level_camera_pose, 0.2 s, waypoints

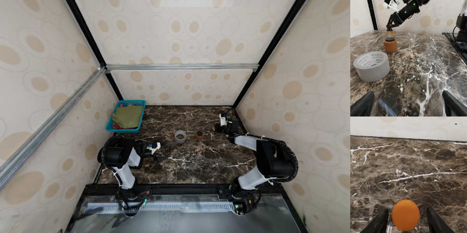R 353 702 507, -9 56 82, 99 0 11, 55. L -65 719 292, 97 13 21, 22 -1 -98, 93. Camera 798, 0 77 64, 100 -1 0
R588676377491556582599500511055 L484680323597513521522499402093

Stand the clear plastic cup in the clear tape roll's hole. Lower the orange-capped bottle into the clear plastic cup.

R588676377491556582599500511054
